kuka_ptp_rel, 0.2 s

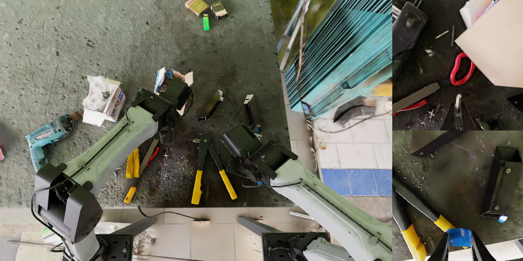R joints 37 93 65 -57 4 55, 246 -138 84, 11 0 -99, -30 -95 -3, 28. L joints -32 121 100 -62 -12 -69, 385 108 79, 21 12 -97, 60 -80 3, 8. Camera 157 3 751, 29 0 -96, -1 -100 0

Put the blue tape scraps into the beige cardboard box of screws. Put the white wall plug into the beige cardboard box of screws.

R: PTP_REL {A1 0.16, A2 -1.38, A3 -0.51, A4 3.88, A5 2.04, A6 -6.72}
R: GRIP(24.6)
L: PTP_REL {A1 1.05, A2 0.34, A3 2.61, A4 1.82, A5 0.35, A6 9.24}
L: GRIP(4.0)
